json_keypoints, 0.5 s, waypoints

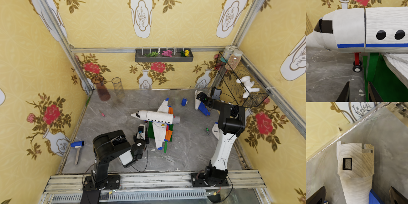R 568 -407 68, 77 5 -64, -33 -82 -46, 92. L 291 69 84, 97 -18 -15, -18 -98 0, 27. Camera -109 17 849, 64 -1 -77, -2 -100 0
{"right": {"points": [475.4, -413.4, 145.1, 586.2, -361.1, 94.6, 549.0, -453.4, 42.4]}, "left": {"points": [174.1, 90.9, 102.4, 286.6, 46.4, 84.4, 295.0, 92.1, 84.4]}}

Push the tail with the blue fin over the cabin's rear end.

{"right": {"points": [482.0, -415.2, 145.2, 593.5, -362.6, 96.5, 556.6, -454.6, 42.9]}, "left": {"points": [174.1, 91.0, 102.3, 286.4, 45.7, 84.4, 295.2, 92.8, 84.4]}}
